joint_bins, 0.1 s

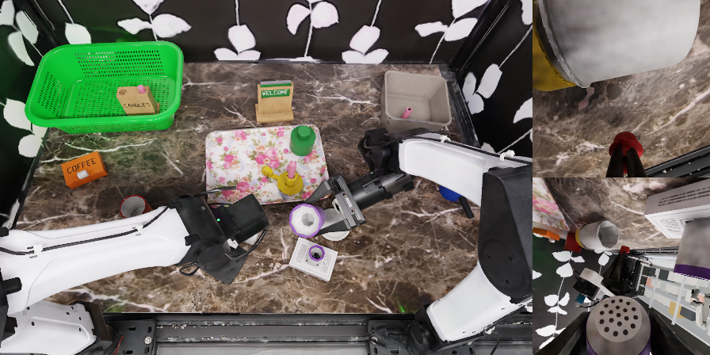R joints 13 102 58 -62 -65 59, 212 -98 120, -31 86 -41, -89 -42 -20, 52. L joints -61 91 53 -50 -2 -28, 141 82 49, 2 -2 -100, -50 -86 1, 5. Camera -3 -2 719, 45 -1 -89, 0 -100 1

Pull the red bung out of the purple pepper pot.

128 128 128 128 128 128 109 128 128 126 131 128 128 0
